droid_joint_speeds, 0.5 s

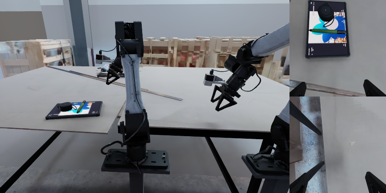R joints 12 83 56 -53 -29 -70, 250 -93 104, 4 51 -86, 99 -11 -1, 92. L joints 12 124 118 -79 -34 -88, 406 415 163, -4 57 -82, 98 18 7, 92. Camera -426 180 391, 93 5 -36, 6 -100 0

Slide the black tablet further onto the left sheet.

[0.00, 0.00, 0.00, 0.00, 0.00, 0.00, 0.03, 0.00, 0.00, 0.00, 0.00, 0.00, 0.00, 0.03]
